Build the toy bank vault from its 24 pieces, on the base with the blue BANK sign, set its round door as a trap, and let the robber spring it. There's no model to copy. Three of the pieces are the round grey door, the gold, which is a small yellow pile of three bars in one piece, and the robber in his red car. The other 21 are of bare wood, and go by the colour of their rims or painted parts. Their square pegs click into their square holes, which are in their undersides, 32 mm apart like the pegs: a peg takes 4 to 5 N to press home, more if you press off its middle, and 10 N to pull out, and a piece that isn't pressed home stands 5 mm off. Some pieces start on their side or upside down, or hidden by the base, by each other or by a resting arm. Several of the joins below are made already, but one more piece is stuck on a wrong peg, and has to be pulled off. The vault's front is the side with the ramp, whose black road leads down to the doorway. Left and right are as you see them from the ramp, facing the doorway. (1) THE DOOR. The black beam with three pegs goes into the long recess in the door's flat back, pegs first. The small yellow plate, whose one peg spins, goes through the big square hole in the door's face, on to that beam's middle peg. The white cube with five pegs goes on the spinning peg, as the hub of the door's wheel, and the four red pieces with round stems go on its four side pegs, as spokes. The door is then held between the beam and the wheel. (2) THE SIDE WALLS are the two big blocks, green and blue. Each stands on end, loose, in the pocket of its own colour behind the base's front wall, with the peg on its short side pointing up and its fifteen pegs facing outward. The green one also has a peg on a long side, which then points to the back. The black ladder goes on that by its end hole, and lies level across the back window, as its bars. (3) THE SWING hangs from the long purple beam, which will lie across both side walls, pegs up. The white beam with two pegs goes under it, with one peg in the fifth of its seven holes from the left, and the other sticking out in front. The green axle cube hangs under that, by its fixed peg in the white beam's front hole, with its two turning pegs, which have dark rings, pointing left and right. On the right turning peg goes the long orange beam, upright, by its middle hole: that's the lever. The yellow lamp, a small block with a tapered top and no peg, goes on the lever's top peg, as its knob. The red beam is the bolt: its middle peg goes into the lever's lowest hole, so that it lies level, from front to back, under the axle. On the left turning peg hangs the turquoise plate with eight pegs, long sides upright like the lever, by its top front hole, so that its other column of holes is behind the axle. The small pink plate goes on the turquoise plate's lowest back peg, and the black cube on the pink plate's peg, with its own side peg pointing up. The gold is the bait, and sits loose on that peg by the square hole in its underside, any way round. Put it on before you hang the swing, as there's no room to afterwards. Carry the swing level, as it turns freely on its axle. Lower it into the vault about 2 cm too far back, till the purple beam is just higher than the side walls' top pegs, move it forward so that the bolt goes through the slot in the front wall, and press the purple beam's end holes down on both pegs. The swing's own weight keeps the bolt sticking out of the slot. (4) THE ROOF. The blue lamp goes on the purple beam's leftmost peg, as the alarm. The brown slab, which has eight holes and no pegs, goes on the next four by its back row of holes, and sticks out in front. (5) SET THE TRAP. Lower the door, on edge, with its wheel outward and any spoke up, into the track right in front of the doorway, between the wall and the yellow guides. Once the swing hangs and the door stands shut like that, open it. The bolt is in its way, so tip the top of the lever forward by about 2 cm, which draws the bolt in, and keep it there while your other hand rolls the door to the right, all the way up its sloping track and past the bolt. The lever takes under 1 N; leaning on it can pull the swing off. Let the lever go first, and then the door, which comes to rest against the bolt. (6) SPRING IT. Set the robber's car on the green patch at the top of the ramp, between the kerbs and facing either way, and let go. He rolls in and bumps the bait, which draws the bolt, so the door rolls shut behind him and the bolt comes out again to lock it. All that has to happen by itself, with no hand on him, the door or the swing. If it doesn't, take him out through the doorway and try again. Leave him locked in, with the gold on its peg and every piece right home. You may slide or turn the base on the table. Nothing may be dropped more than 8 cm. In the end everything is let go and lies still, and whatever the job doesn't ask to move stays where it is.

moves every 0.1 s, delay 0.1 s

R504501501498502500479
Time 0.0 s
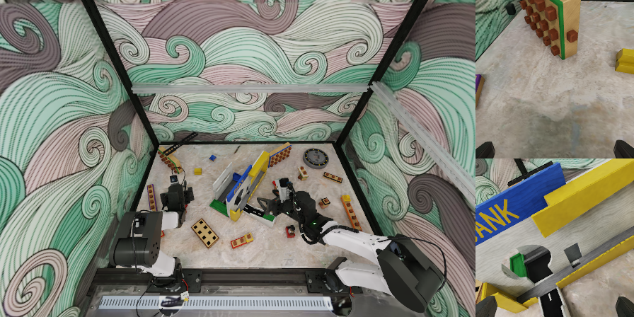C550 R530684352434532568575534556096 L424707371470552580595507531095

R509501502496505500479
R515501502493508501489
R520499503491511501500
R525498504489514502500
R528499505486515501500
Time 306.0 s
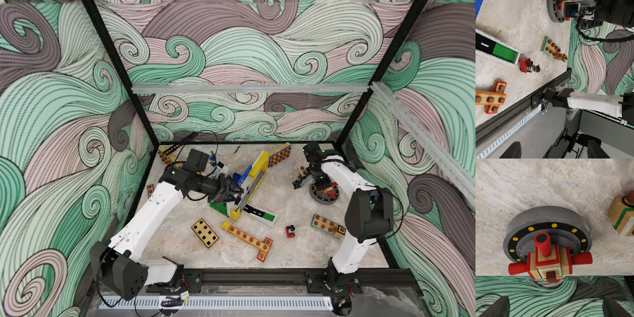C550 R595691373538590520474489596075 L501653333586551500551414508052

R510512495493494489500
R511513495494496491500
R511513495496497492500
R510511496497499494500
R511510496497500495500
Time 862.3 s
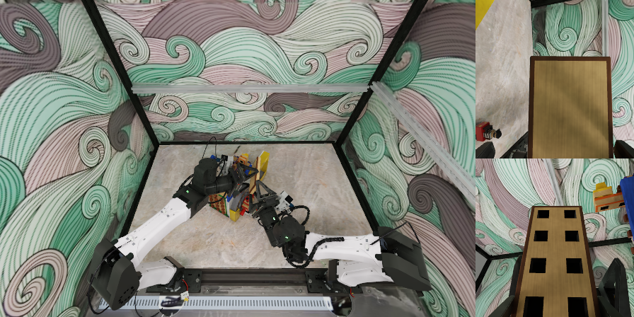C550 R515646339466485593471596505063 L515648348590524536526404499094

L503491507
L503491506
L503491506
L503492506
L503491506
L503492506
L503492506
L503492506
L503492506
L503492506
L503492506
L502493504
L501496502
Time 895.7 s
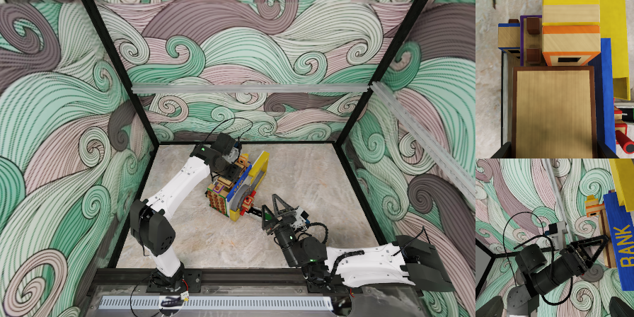C550 R527650326466485593472596505085 L493668369527588539585497448063

L497506501
L498504501
L498501502
L498500502
L498501502
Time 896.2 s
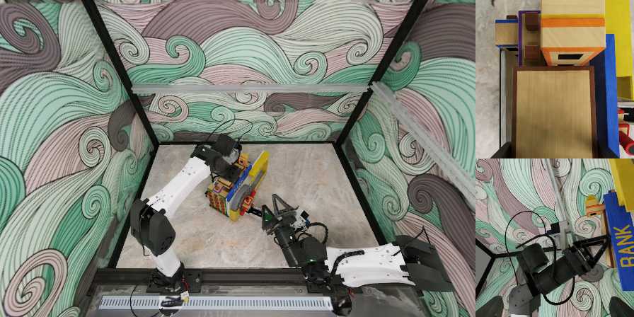C550 R527650326466485593472596505085 L492669368526589538585497448063

L498500502
L498501502
L498501502
L498501501
L498501501
L498501501
L497501501
L497501501
L498501501
L497501501
L497501501
L498501501
L498501501
L497501501
L497501501
L497501501
L498501501
L498501501
L498501501
L498501501
L498501501
L498502501
L499502500
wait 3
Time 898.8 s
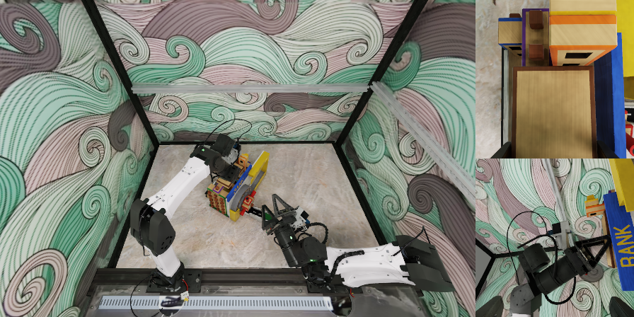C550 R527650326466485593472596505085 L492670369526589538585498448063

hold
L501500499
L502500499
L502500499
L502500499
L502500499
L502500499
L502499499
L502499499
L502499499
L502499499
L502499499
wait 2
L500500500
L501501499
L500502499
L500504499
L500504498
L499504498499500500490
L499504496498500501490
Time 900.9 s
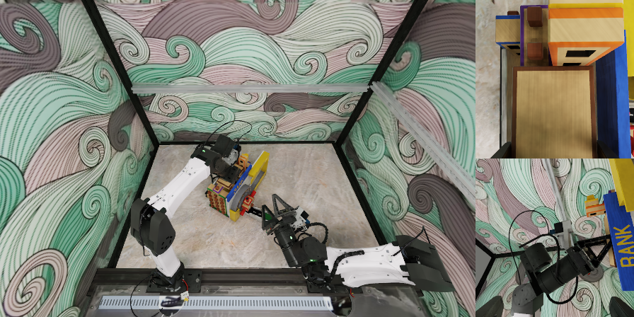C550 R527650326466485593472596505085 L492671369526589538585498448063

L498505495
L498507495497500501490
L497508494496500502490
L497510493496500502490
L496511492495500502490
L496511492495500502490
L496511492495500502490
L498508493496500502490
L499505495498500501490
L499502497499500500490
L500499499500500500490
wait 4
L500499499500500500514
L500499499500500500507
L500499499500500500505
hold
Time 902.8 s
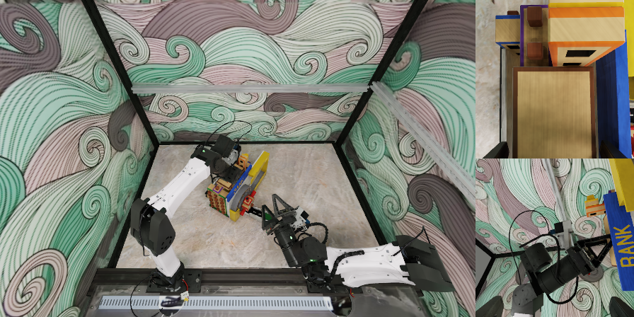C550 R527650326466485593472596505085 L492671369526589538585498448071

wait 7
L500493499
L500487500
L498481501499499500460
L498479502498499500460
L495489502494498501460
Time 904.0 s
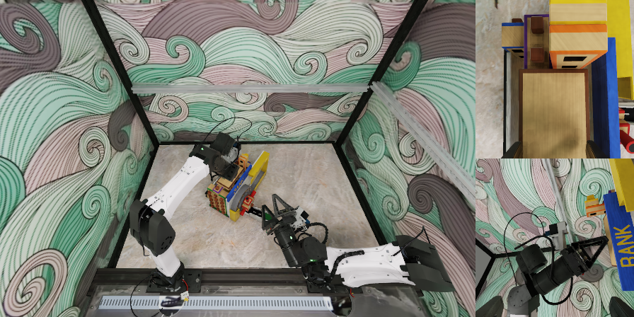C550 R527650326466485593472596505085 L492664369527588540585498448030

L492501502489497503469
L491510501486497503479
L489512501485496503500
L490511499487496502500
L492509498488497501500
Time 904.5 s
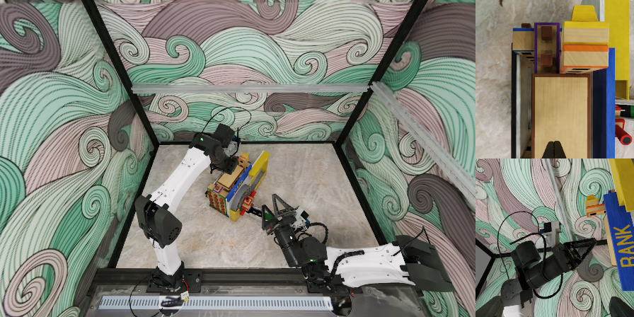C550 R527650326466485593472596505085 L490663371523591534586497450000

L494509498489497500500
L494509499490497500500
L495511500491498500500
L496513500492498500500
L497512500494498500500
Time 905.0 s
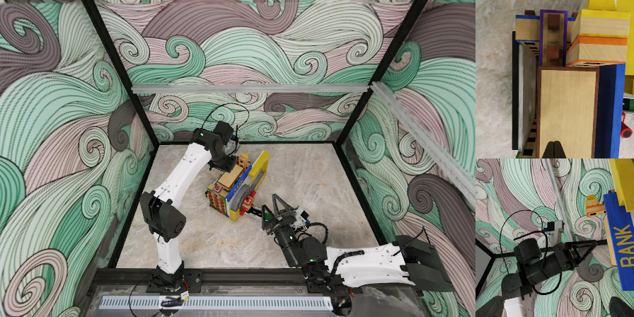C550 R527650326466485593472596505085 L489663370521594527588494452000

L498510501495499499500
L499509501496499499500
L499509501496499499500
L498509501496499499500
L498509501496499499500
L498509501496499499500
L498509501496499499500
L498509501496499499500
L499509501496499500500
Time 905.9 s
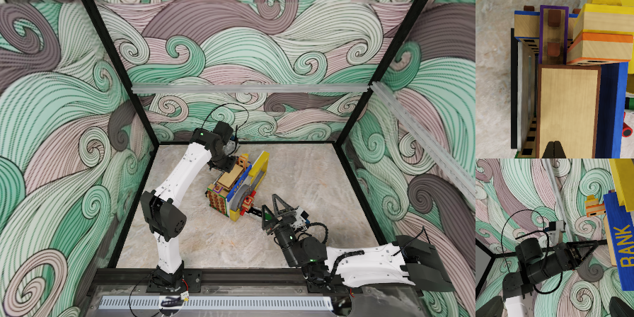C550 R527650326466485593472596505085 L488664370521594526588493453000

L500508500497499500500
L501507499
L500504499
L500502499
hold
